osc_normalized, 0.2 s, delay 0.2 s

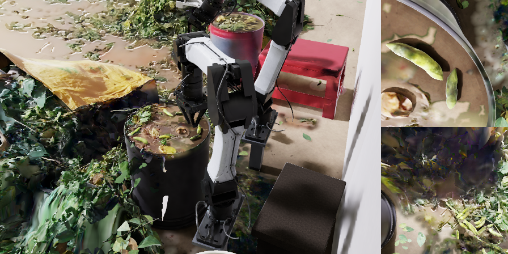R 273 -274 504, 47 0 -88, 0 -100 0, 95. L 149 65 378, -1 2 -100, -84 55 1, 22. Camera -196 923 1048, 30 -74 -60, -93 -38 0

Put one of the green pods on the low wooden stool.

[0.000, 0.000, 0.000, 0.000, 0.000, 0.000, -1.00, 0.003, -0.010, -0.053, -0.019, -0.020, -0.005, 0.55]
